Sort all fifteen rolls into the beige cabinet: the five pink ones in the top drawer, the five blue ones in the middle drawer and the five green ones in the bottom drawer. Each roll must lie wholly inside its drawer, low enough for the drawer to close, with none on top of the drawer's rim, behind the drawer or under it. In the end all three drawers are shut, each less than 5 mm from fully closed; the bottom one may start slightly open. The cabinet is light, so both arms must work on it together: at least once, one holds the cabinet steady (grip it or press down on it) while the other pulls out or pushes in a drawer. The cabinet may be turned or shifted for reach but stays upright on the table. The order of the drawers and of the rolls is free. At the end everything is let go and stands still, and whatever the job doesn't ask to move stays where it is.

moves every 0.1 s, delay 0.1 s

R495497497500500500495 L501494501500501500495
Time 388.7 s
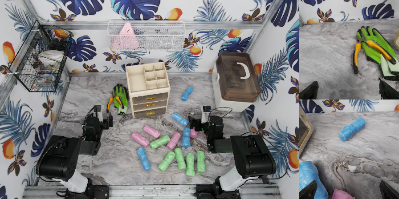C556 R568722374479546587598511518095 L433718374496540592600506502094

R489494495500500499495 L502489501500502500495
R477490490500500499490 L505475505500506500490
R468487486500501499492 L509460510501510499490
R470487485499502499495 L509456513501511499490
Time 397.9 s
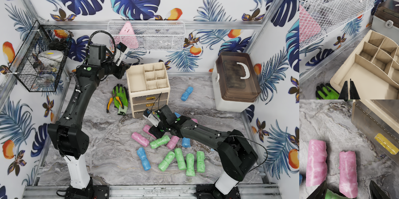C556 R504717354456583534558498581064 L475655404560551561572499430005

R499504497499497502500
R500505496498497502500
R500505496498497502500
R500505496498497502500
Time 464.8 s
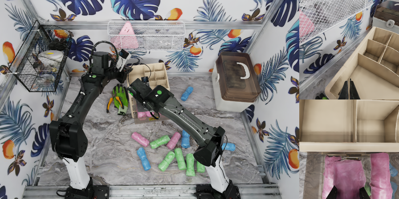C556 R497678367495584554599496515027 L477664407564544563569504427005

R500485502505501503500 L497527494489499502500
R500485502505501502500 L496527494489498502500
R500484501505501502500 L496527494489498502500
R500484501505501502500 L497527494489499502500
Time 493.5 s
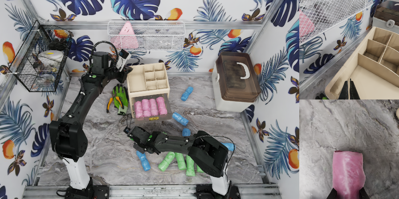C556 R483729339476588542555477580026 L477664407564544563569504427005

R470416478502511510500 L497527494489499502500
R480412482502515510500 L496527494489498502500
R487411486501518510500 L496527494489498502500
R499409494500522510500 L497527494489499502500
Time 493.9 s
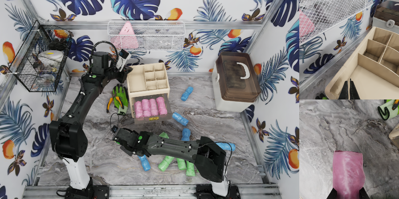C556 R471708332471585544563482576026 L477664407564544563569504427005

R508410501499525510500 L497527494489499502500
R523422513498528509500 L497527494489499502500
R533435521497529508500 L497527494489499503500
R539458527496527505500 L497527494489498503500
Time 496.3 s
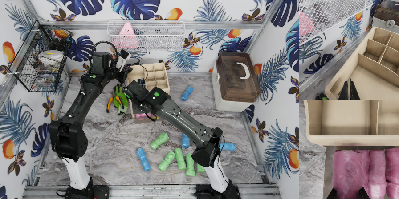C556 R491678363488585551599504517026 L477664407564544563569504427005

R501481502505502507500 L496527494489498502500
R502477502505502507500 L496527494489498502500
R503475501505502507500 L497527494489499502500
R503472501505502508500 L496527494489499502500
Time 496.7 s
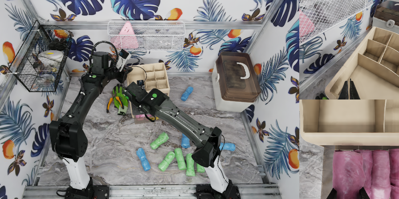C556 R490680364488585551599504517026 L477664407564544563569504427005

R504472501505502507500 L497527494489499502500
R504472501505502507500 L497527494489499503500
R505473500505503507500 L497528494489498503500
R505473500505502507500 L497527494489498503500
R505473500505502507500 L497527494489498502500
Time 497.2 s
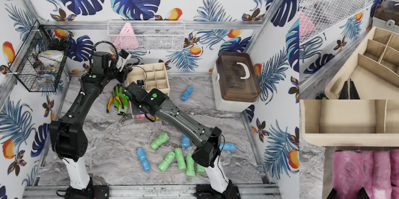C556 R490680364488585551599504517026 L477664407564544563569504427005

R504472501505502507500 L496527494489498502500
R504472501505502507500 L496527494489498502500
R504472501505502507500 L496527494489498502500
R504472501505502507500 L496527494489499502500
R504472501505502507500 L496527494489499502500
R504472501505502507500 L497527494489499502500
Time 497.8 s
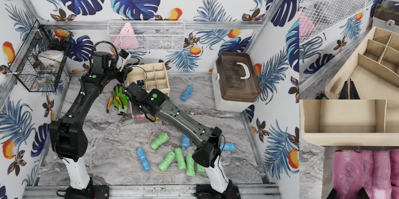C556 R490680364487585551598505517026 L477664407564544563569504427005

R504474501504502506500 L497527494489498503500
R502481501503502505500 L497528494489498503500
R500491501502502503500 L497527494489499503500
R499498500 L496527494489498502500
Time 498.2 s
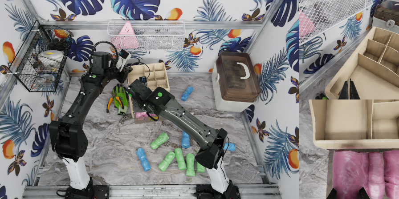C556 R491674364484582554598509515026 L477664407564544563569504427005

L496527494489498502500
L497527494489499502500
R499504500 L497527494489499502500
R499508501 L497527494489499502500
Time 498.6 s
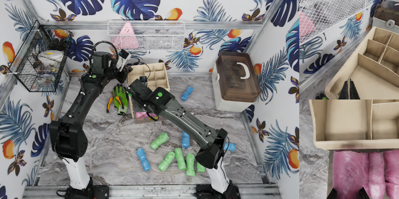C556 R491674364483582555598510515026 L477664407564544563569504427005

R499516501 L497527494489499503500
R498520501 L497527494489498503500
R498523503 L497527494489498503500
R497522504 L497527494489499502500
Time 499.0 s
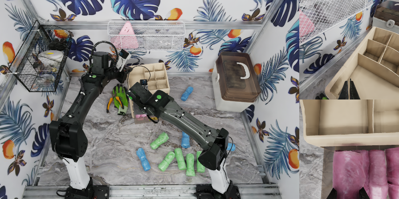C556 R492680363485583554599508515026 L477664407564544563569504427005

R496518506 L496527494489498502500
R496514507 L496527494489498502500
R497507506 L497527494489499502500
R499505505 L497527494489499502500
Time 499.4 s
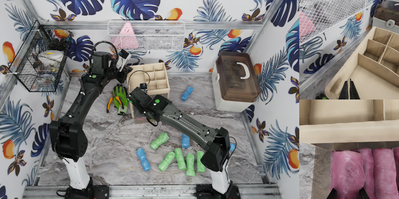C556 R491685364483582555598510515026 L477664407564544563569504427005

R500504503500500499514 L497527494489499502500
R501504502499500499513 L497527494489499503500
R501505502499499498508 L497527494489498503500
R502505501 L497527494489498503500
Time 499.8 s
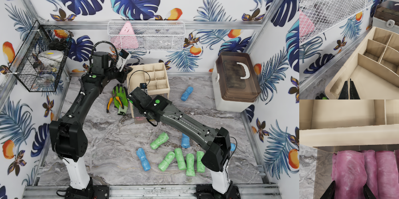C556 R490685365483581556598511514038 L477664407564544563569504427005

R501505501 L497527494489499502500
R501505500 L496527494489498502500
R502501500 L496527494489499502500
R502496500 L497527494489499502500
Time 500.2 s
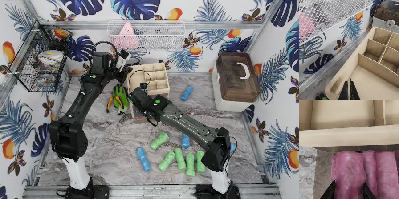C556 R491685365483581556598511514038 L477664407564544563569504427005

R504484498 L497527494489499502500
R505475497 L497527494489498503500
R505480497498499497500 L497527494489498503500
R506493496496499495500 L497527494489499502500
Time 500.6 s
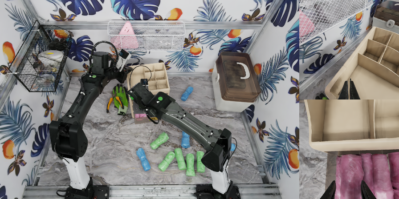C556 R490675365480579558598515515038 L477664407564544563569504427005

R506511496495499493495 L496527494489498502500
R504520497494499492495 L496527494489499502500
R502522498494499492490 L497527494489499502500
R501521499495499493490 L497527494489499502500
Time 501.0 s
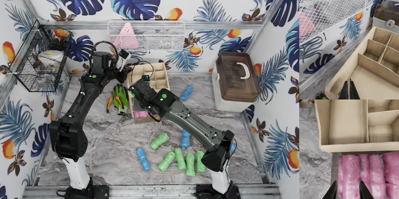C556 R492670364480579558598515515031 L477664407564544563569504427005

R499520501496499494490 L497527494489498503500
R499521501496499494490 L497527494489498503500
R499521501496499494490 L497527494489499503500
R499521501496499494493 L496527494489498502500
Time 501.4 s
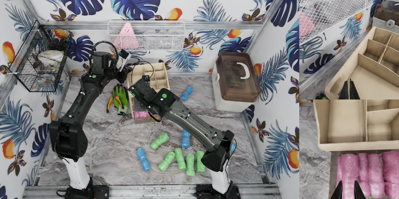C556 R492670364480579558598514515015 L477664407564544563569504427005

R499521501496499494500 L496527494489498502500
R499520501496499494500 L497527494489499502500
R499519501496499495500 L497527494489499502500
R499513501497499496500 L497527494489499502500
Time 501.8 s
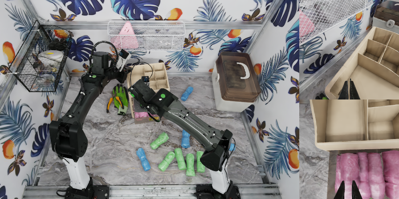C556 R492674364482581556598512514012 L477664407564544563569504427005

R500506500 L497527494489499503500
R500504500 L497527494489498503500
R499510501 L497527494489498503500
R498515502 L497527494489499502500
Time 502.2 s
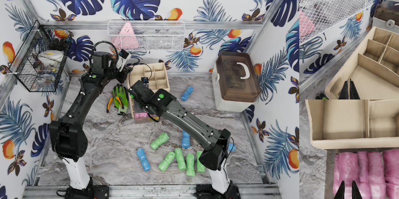C556 R492675364483581555598511514012 L477664407564544563569504427005

R497526503 L496527494489498502500
R496534504 L496527494489498502500
R496528504 L497527494489499502500
R496520503 L497527494489499502500
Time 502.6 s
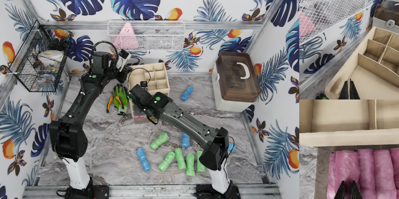C556 R493684365487583554599508513012 L477664407564544563569504427005

R493511501501498503500 L497527494489499502500
R492504498501498503500 L497527494489499503500
R493503497 L497527494489498503500
R494503496 L497527494489498503500
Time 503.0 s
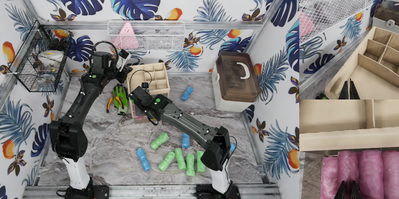C556 R493686367486582556599509512012 L477664407564544563569504427005

R495503496 L497527494489499502500
R495504496 L496527494489498502500
R495504496 L496527494489499502500
R495503495 L497527494489499502500
R496497495 L497527494489499502500
R497491494 L497527494489498503500
R498476493 L497527494489498503500
R500461492 L497527494489498503500
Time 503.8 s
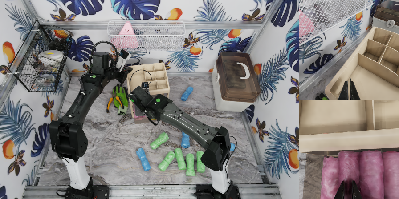C556 R493684366485582556599510512012 L477664407564544563569504427005

R501458491 L496527494489498502500
R503470489499498498500 L496527494489498502500
R506490484502499494540 L496527494489498502500
R507502481507499493540 L496527494489499502500
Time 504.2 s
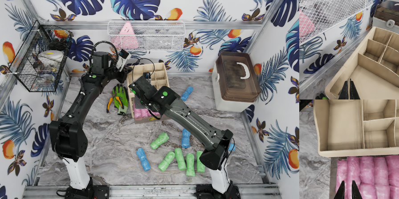C556 R493668366480578560598515513022 L477664407564544563569504427005

R512502474514501493540 L496527494489499502500
R515485472523502498530 L497527494489499502500
R516471473531502503521 L497527494489498503500
R515469476534503505506 L497528494489498503500
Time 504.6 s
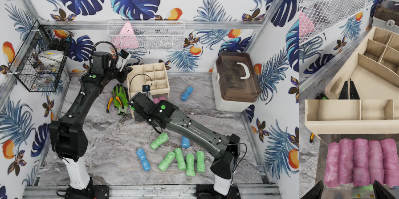C556 R498674354487573567599502516081 L477664407564544563569504427005

R515484479533504504500 L497527494489498503500
R512496483530504504500 L496527494489498502500
R509500490524504503500 L496527494489498502500
R506500496519504504500 L496527494489498502500
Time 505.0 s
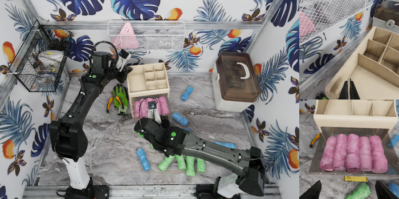C556 R503678345487554583598496518081 L477664407564544563569504427005

R503497500516504505500 L496527494489499502500
R504500498513503505500 L496527494489499502500
R504500497510502504500 L497527494489499502500
R503498497509501504500 L497527494489498503500
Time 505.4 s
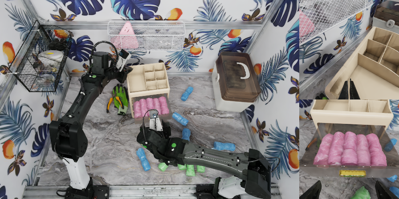C556 R504682344488545588599496516081 L477664407564544563569504427005

R503496498508501503500 L497527494489498503500
R502494498506501503500 L497527494489498503500
R502495499505501502500 L496527494489498502500
R502497499505501502500 L496527494489498502500
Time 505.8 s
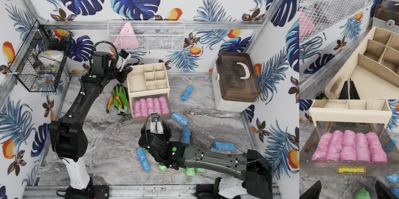C556 R504683344487541590599497515081 L477664407564544563569504427005

R503501499504501501500 L496527494489498502500
R503502498504501501500 L496527494489499502500
R502499499504501501500 L496527494489499502500
R502497498503500501500 L497527494489499502500
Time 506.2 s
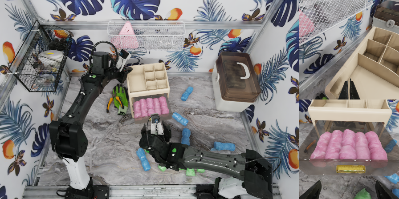C556 R505685344487540591599497515081 L477664407564544563569504427005

R502496498 L497528494489498503500
R502496498 L497527494489498503500
R502496498 L497527494489498503500
R502495498 L496527494489498502500
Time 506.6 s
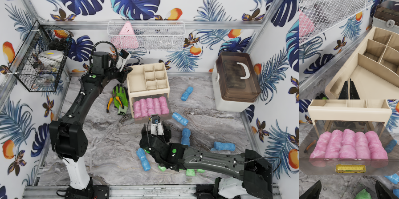C556 R505685344487539591599498515081 L477664407564544563569504427005

R502495498 L496527494489498502500
R502496498 L496527494489498502500
R501496498 L496527494489499502500
R502497498 L496527494489498502500
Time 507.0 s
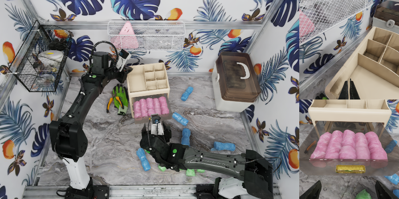C556 R505685344487539591599498515081 L477664407564544563569504427005

R502497498 L497527494489499502500
R502497498 L497528494489499503500
R502496498 L497527494489499502500
R502496499 L497527494489499502500
R501496499 L497527494489499502500
R501498499 L497527494489498503500
R501498499 L497527494489498503500
R501498499 L497527494489498503500
R501498499 L496527494489498502500
R501498499 L496527494489498502500
R501498499 L496527494489498502500
L497527494489499502500
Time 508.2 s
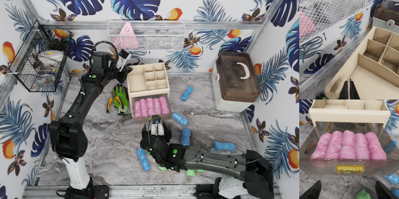C556 R505684343487538592599498515081 L477664407564544563569504427005

L496527494489499502500
L497527494489499502500
L497527494489499503500
L497527494489498503500
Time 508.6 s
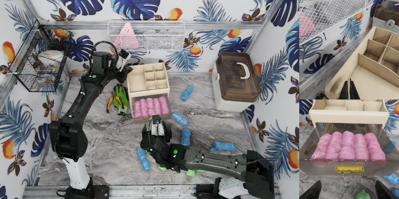C556 R505684343487537592599498515081 L477664407564544563569504427005

L497527494489498503500
R499500506 L497527494489499502500
R498500512 L496527494489498502500
R496501522 L496527494489499502500
R494502529 L497527494489499502500
R489504538 L497527494489499502500
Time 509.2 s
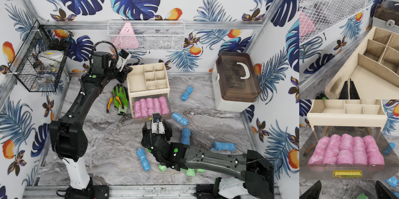C556 R507684348489536593599497513081 L477664407564544563569504427005

R484502543 L497527494489498503500
R483499534499497501500 L497527494489498503500
R484498537499497502500 L497527494489499502500
R484499540499497502500 L496527494489498502500
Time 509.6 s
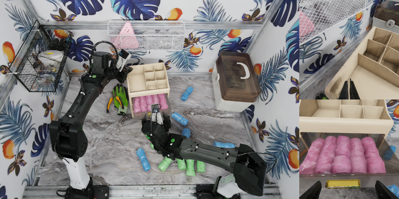C556 R505685358490537592599495512081 L477664407564544563569504427005

R485499536499497502500 L496527494489499502500
R485499540500497503500 L497527494489499502500
R485499542500496502500 L497527494489499502500
R485499535500496503500 L497527494489498503500
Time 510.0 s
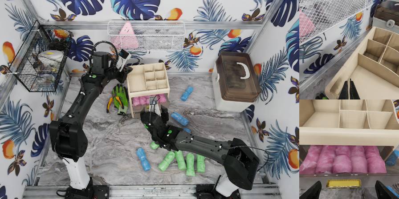C556 R503685369491538592599495512081 L477664407564544563569504427005

R486500532500496503500 L497527494489498503500
R487500528500496502500 L497527494489499502500
R486500530500497502500 L496527494489499502500
R487500530500497503500 L496527494489499502500
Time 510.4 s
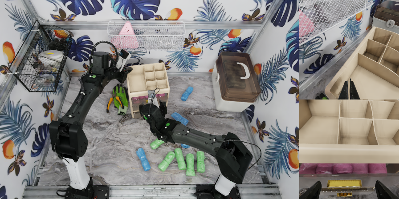C556 R502685377490538592599495512081 L477664407564544563569504427005

R488501525499497503500 L497527494489498503500
R489501521499497503500 L497527494489498503500
R490501516500497503500 L497527494489498503500
R492501515500498503500 L496527494489499502500
